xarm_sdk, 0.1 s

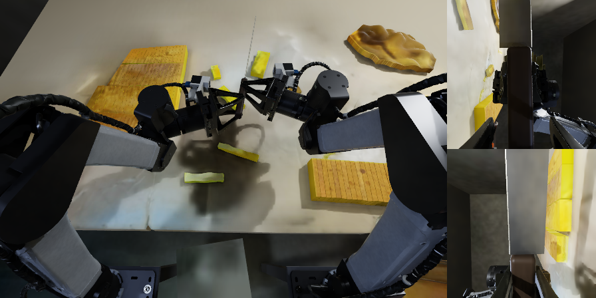R 430 -57 156, 42 91 0, 1 0 -100, 24. L 375 -37 158, 31 -95 1, -1 1 100, 59. Camera 64 -7 557, 45 1 -89, 0 -100 -1
right.set_servo_cartesian([429.5, -56.9, 156.2, -89.9, -0.3, -25.0])
right.set_gripper_position(218)
left.set_servo_cartesian([375.4, -36.7, 157.5, 89.5, -0.6, 17.9])
left.set_gripper_position(542)

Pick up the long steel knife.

right.set_servo_cartesian([429.5, -57.0, 156.3, -89.8, -0.3, -24.9])
right.set_gripper_position(0)
left.set_servo_cartesian([375.5, -36.7, 157.6, 89.5, -0.6, 17.9])
left.set_gripper_position(500)
